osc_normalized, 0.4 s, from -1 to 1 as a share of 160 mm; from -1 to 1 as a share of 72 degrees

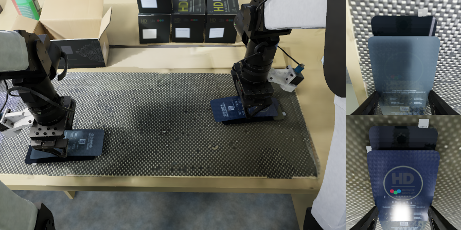R 357 -165 35, -1 0 -100, -99 -13 1, 70. L 245 257 36, -2 0 -100, 100 7 -2, 71. Camera -90 2 559, 61 2 -79, 2 -100 -1

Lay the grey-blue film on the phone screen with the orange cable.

[0.007, -0.044, 0.003, -0.001, 0.000, 0.001, -0.45, -0.007, 0.038, -0.003, 0.000, 0.000, 0.000, -0.43]
